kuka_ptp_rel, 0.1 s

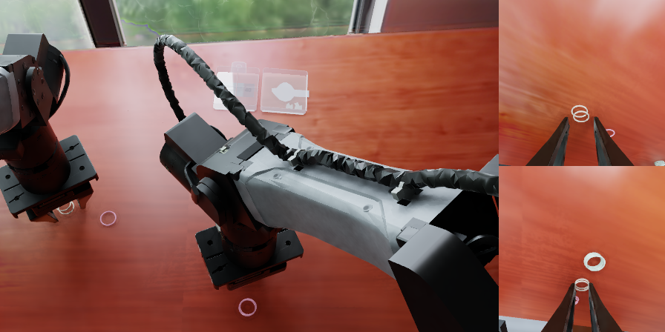R joints 43 110 72 -52 0 21, 248 2 15, 0 0 -100, 37 -93 0, 20. L joints 0 109 71 -52 0 -30, 332 231 15, -1 0 -100, 50 -86 0, 34. Camera -1 0 696, 50 0 -87, 0 -100 0

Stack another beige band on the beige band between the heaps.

R: GRIP(35.3)
L: GRIP(16.4)
